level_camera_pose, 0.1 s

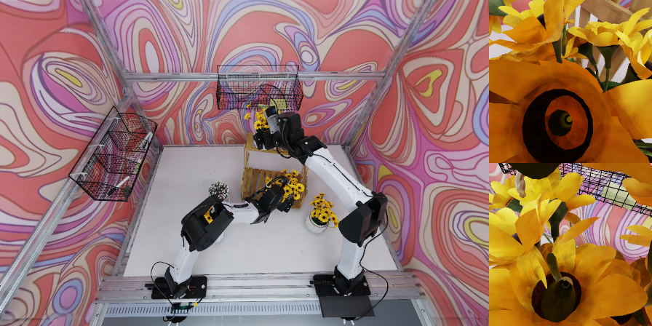R 83 551 607, -41 46 78, 89 1 46, 93. L 176 811 480, 54 50 68, 78 0 -62, 93. Camera 897, 0 77 63, 100 0 0
R521638402459546578589501546093 L544703370554550568578500438093

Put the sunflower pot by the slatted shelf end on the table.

R519638405458547578588500547093 L547703375552553567578501438093
